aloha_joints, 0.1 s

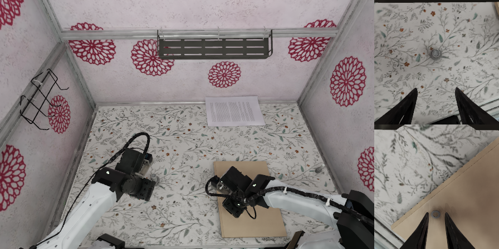R joints 48 80 43 -38 -2 -1, 174 -101 39, 15 21 -97, 76 -65 -2, 30. L joints -21 62 46 -54 1 0, 215 221 116, 34 -13 -93, -37 -93 0, 70. Camera -123 56 882, 64 0 -77, -1 -100 -1
[-0.361, 1.075, 0.799, -0.936, 0.010, 0.006, 0.74, 0.834, 1.393, 0.745, -0.656, -0.036, -0.012, 0.32]

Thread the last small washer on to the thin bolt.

[-0.361, 1.075, 0.799, -0.936, 0.010, 0.006, 0.74, 0.838, 1.387, 0.746, -0.657, -0.041, -0.014, 0.33]
